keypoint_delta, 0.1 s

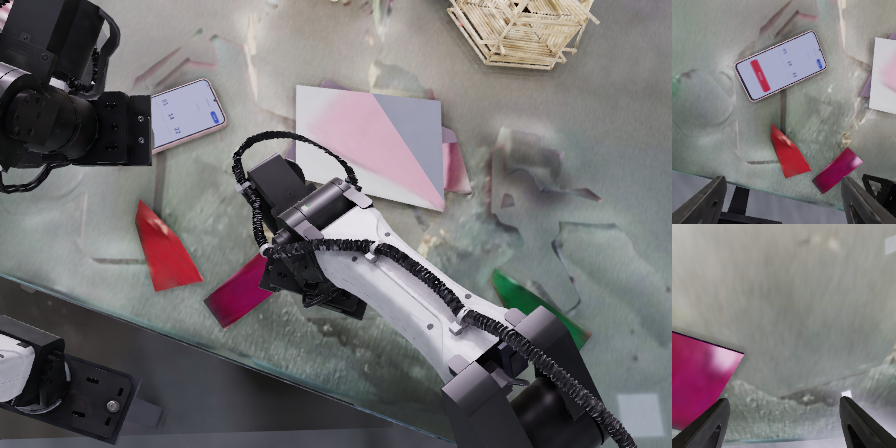R 58 819 188, 6 100 -1, 95 -6 -31, 77. L -177 665 307, 12 94 32, 99 -13 1, 85. Camera 862, 9 94 31, 100 -10 0

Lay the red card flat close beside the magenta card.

R575487494490499486509498555 L527562487496491524515508479
